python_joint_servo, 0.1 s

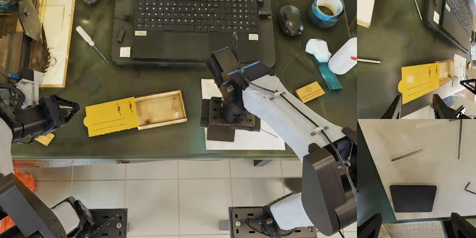R joints 24 92 58 -57 0 29, 241 -123 32, -1 -1 -100, -10 -100 1, 92. L joints 33 78 45 -48 45 11, 261 257 78, 47 -53 -70, 14 -74 66, 43. Camera -7 23 823, 31 -3 -95, -2 -100 3
right.servo_j([0.418, 1.600, 1.018, -0.997, 0.002, 0.515])
right.gripper.move(0.092)
left.servo_j([0.571, 1.368, 0.783, -0.830, 0.784, 0.186])
left.gripper.move(0.043)

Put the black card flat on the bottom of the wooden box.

right.servo_j([0.432, 1.620, 0.998, -0.969, -0.003, 0.534])
left.servo_j([0.590, 1.330, 0.804, -0.855, 0.824, 0.206])
